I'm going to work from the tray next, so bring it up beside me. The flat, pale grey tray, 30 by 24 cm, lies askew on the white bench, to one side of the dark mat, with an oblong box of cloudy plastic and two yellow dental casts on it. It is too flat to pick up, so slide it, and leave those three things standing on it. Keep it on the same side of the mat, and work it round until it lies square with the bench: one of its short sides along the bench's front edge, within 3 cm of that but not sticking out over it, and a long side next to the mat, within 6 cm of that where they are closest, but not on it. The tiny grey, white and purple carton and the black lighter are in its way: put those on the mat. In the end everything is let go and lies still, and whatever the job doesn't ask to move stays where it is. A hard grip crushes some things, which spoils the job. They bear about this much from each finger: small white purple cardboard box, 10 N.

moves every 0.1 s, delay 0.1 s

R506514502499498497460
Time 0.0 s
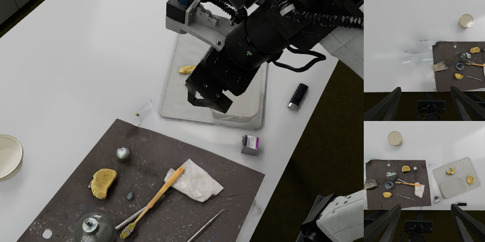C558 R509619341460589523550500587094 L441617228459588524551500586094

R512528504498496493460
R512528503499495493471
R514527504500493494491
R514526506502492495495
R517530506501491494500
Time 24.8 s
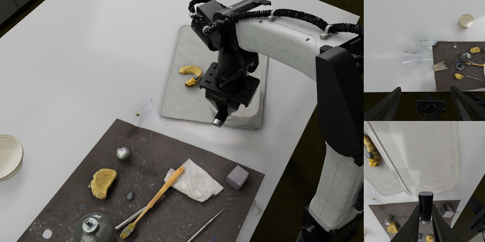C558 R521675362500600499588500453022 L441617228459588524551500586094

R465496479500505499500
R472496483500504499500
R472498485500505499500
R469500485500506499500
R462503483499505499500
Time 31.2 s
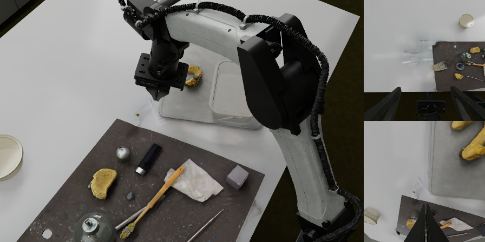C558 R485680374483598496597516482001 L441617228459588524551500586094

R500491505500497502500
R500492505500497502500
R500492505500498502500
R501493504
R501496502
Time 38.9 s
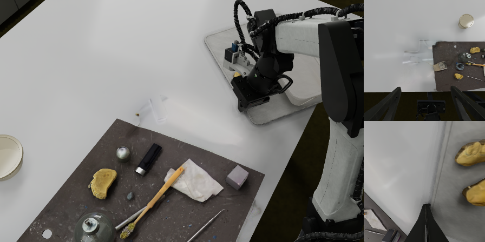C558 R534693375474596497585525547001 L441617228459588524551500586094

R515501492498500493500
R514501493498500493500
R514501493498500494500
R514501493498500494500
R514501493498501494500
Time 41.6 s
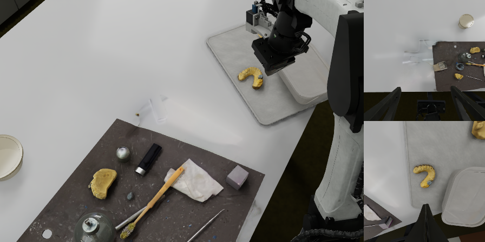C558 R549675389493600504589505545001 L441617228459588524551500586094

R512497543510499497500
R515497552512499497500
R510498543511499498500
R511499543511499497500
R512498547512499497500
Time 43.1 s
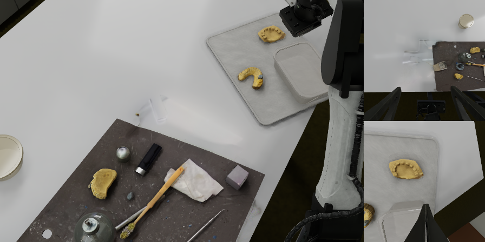C558 R573678423513596524588478541001 L441617228459588524551500586094

R506497537511499498500
R504496534510499499500
R502496532510499499500
R500495531510499500500
R500497528509499500500
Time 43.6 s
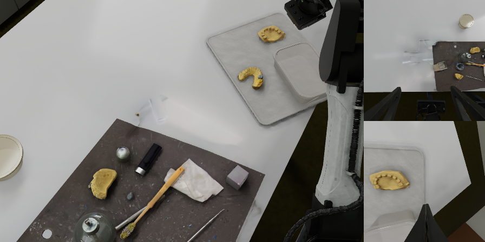C558 R577679430517594529587472540001 L441617228459588524551500586094

R500497528509499501500
R500497528509499501500
R500496528509499500500
R498496525509499501500
R495496522508499501500
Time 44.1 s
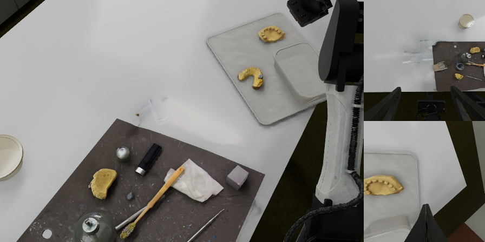C558 R580679433518593531587470539001 L441617228459588524551500586094

R494497521508499501500
R494497521508499501500
R494497521508499502500
R493497521508499502500
R493497518507499502500
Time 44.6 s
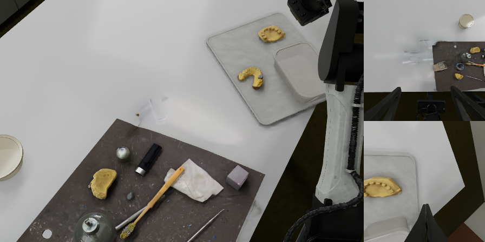C558 R580679435519593532587469538001 L441617228459588524551500586094

R493497513505499502500
R494497508503499502500
R496498504
R497500501
R497501499
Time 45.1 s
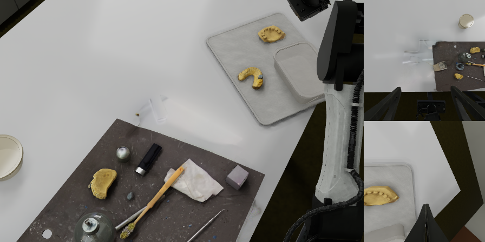C558 R580678439519591537587467537001 L441617228459588524551500586094

R497501499
R498501499
R499501499
R499501499
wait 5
R499501498
R500509502
R500516505499500502500
R500523508498500503500
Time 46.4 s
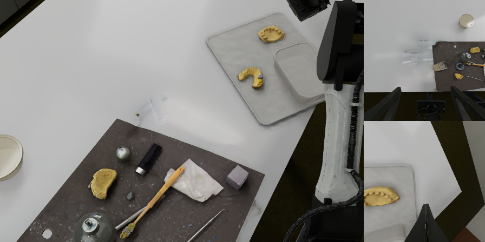C558 R579679439517591537587468537001 L441617228459588524551500586094

R500526509499500503500
R501517506
R502513503
R502509503
R502508503
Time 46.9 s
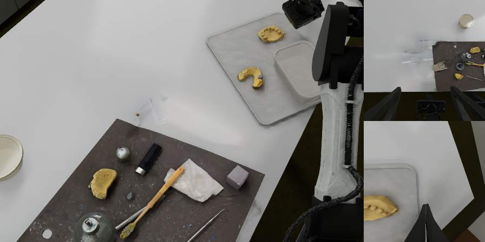C558 R579687441515592535587471539001 L441617228459588524551500586094

R501512500
R500511499
R500509499
R498508499
R497507498
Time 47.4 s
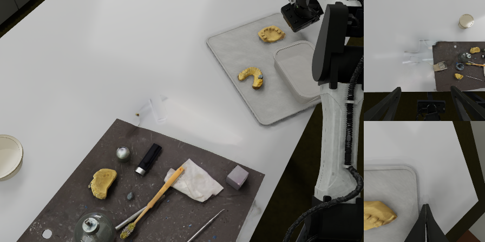C558 R578691441515592535588471538001 L441617228459588524551500586094

R496505498
R495504498
R495502499
R495502497
R495502496
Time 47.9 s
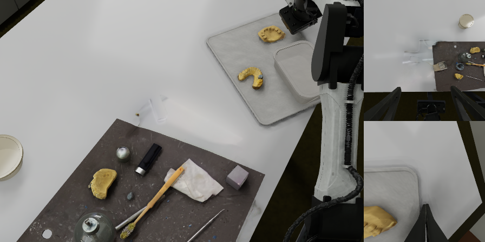C558 R578692442515592537588470538001 L441617228459588524551500586094

R496503495
R496503494
R496503494
R496503493
R496502494
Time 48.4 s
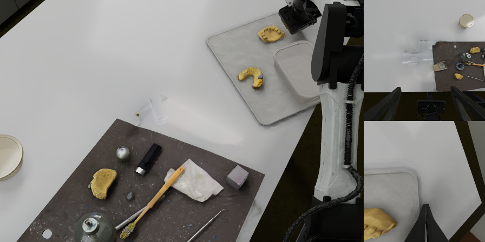C558 R578692442515591538588470537001 L441617228459588524551500586094

R497502494497499500500
R497502494497499500500
R497503494497499500500
R497503494497499500500
R497502494497499500500
R497502494497499501500
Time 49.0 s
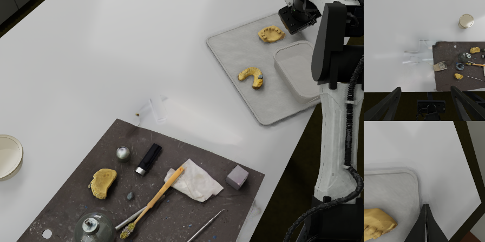C558 R578692442516591538588469537001 L441617228459588524551500586094

R496505494497499500500
R494507495497498500500
R491508494496497500500
R489508494496497500500
R487508494495496500500
R486508493495495500500
R484508493494494500500
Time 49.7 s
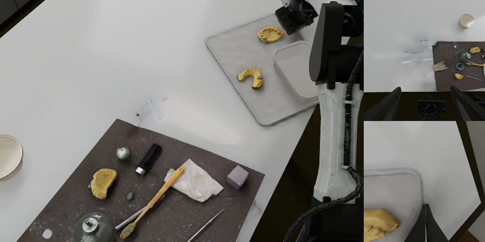C558 R576692442517591538587468538001 L441617228459588524551500586094

R483508493494494500500
R481508492493493500500
R480508492493492501500
R479508491493492501500
R478508492493491500500
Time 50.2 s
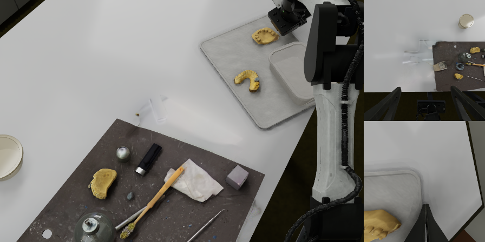C558 R571692441517591536585467542001 L441617228459588524551500586094

R477508491492491500500
R474508489492490500500
R472508489492489499500
R473508489492489499500
R472508488491488499500
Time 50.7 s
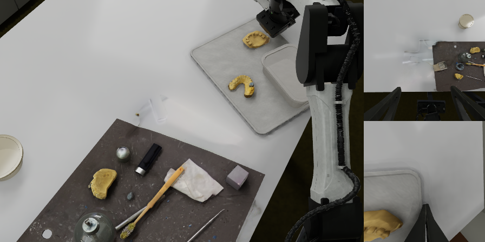C558 R563692439517593534580467550001 L441617228459588524551500586094

R471508486491488499500
R471508486491488499500
R473508486491488499500
R474508485491488500500
R473508484491488500500
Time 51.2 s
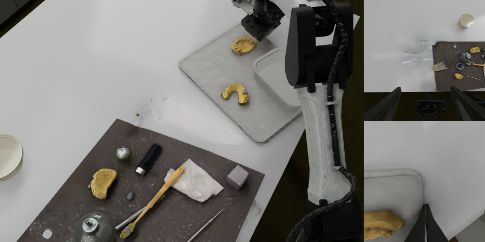C558 R553693435516594530573468561001 L441617228459588524551500586094

R473508483491488500500
R472507481490488500500
R472507479489487500500
R472507477489487500500
R473507476489487500500
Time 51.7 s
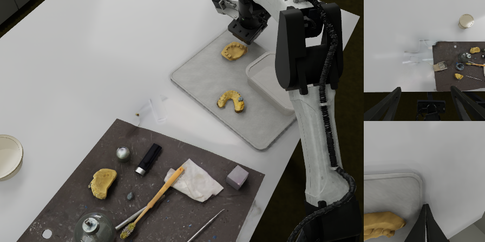C558 R543693431516595527563470571001 L441617228459588524551500586094

R474507476489488501500
R481507478490490501500
R483507478490491502500
R485507478491492502500
R485507478491492502500
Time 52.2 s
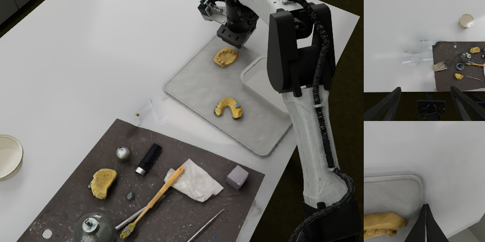C558 R537693428515596525557471577001 L441617228459588524551500586094

R485507478491492501500
R489507482491493501500
R491507483492494501500
R491507483492494502500
R493506484492495502500
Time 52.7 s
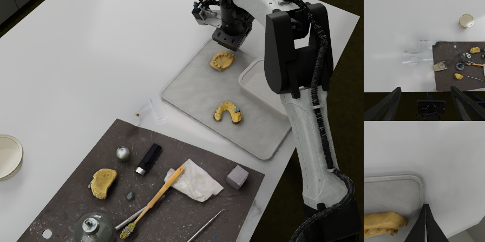C558 R534693425514596523554473580001 L441617228459588524551500586094

R493504485492495502500
R495503486492496501500
R495501486493496501500
R495501486493496501500
R496501488493496501500
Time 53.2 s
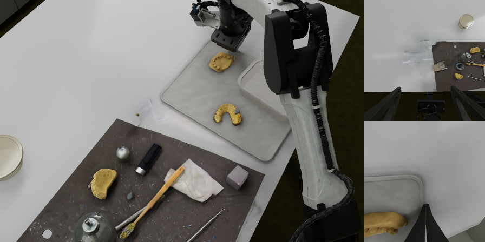C558 R533693424514597522552474581001 L441617228459588524551500586094

R497501489494497501500
R498501489494497501500
R498501490494497501500
R498501490494497501500
R498501491495497501500
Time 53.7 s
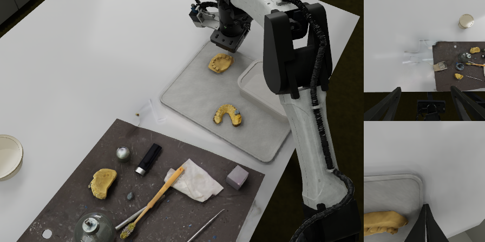C558 R532693423514597521552475582001 L441617228459588524551500586094

R499501493496498501500
R500501495497498501500
R500501496497499501500
R501501497
R501501499
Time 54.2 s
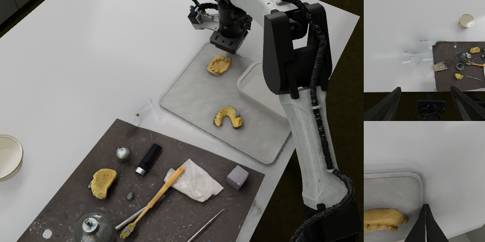C558 R531693421512598517550480584001 L441617228459588524551500586094

R502501502
R502501503
R502501504
R502500504
R502501504
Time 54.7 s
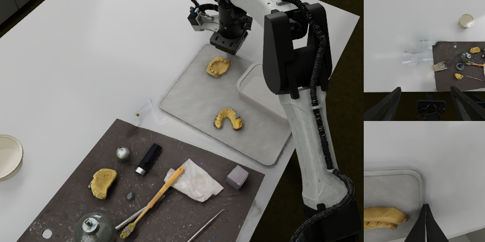C558 R531693420511598515550481584001 L441617228459588524551500586094

R502500505
R502501504
R502500504
R502500504
R502501504
R502500504
R501500504
R501500504
R500500501
R498500498
R498500497
R498500494
R497500492
R497500492
R496499493
R496499493
R496499493
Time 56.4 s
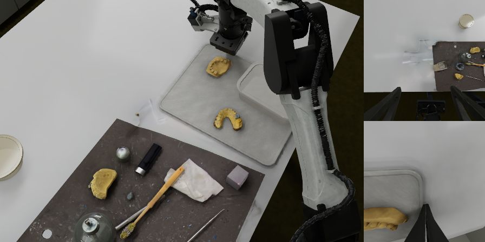C558 R531693420511598517550480584001 L441617228459588524551500586094

R496499493
R496499493
R497499493
R497499493
R496499493
R496499493
R501493501
R506485509
R506463509503500501500
R504444506506499501500
R508431490506499502540
R509417481507499504540
R508424484508500504540
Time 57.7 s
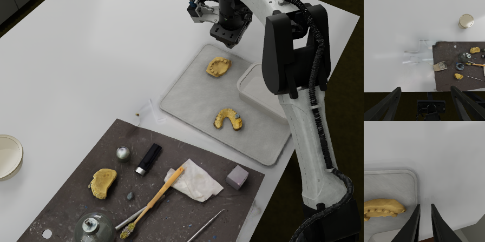C558 R532683421511598518549479585040 L441617228459588524551500586094

R510423474507500506540
R511432463503500507540
R513436450499499508523
R513432447500499509509
R512430447501499510500
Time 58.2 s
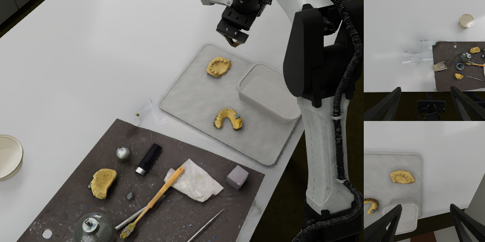C558 R535663411506598520550480584092 L441617228459588524551500586094

R511432446501499509500
R509444453500499508500
R508457459499499507500
R505473470499499505500
R503482479499500504500
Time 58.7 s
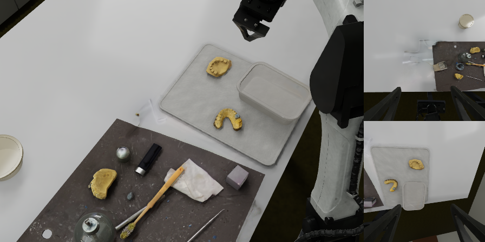C558 R539644397498598520551484585093 L441617228459588524551500586094

R502485485501500503500
R501485488502500503500
R501485489503500503500
R502484490503500503500
R502484492503500503500
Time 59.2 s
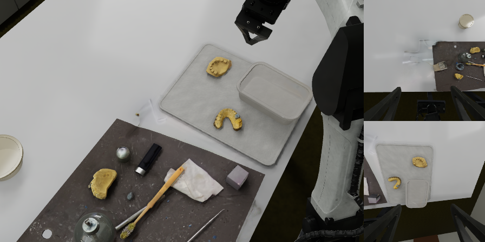C558 R539644395497598517551487585093 L441617228459588524551500586094

R501486495503500502500
R500492497
hold
hold
R499502501
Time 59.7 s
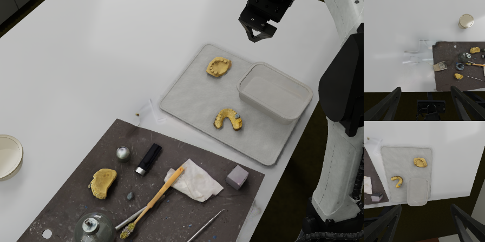C558 R540640393495598520552485584093 L441617228459588524551500586094

R499502502
R499502502
R500502502
R500502502
R499501502
R500502502
R500501502
R500501501
R500501501
R500501502
R500501501
hold
R500502501
R500502501
R500502501
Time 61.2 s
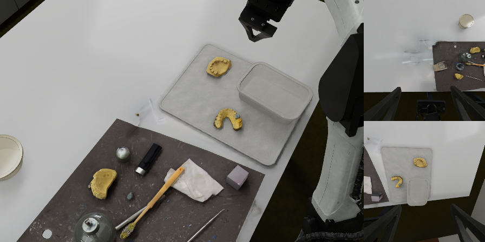C558 R540640393495598520551485584093 L441617228459588524551500586094

hold
hold
hold
hold
hold
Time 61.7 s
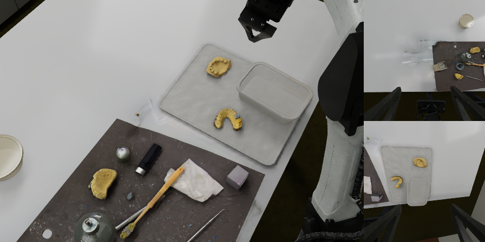C558 R540640393495598520551485585093 L441617228459588524551500586094

hold
hold
hold
hold
hold
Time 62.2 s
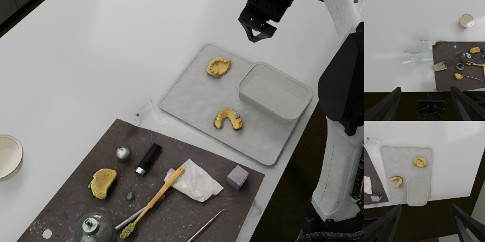C558 R540640393495598520551485585093 L441617228459588524551500586094

done
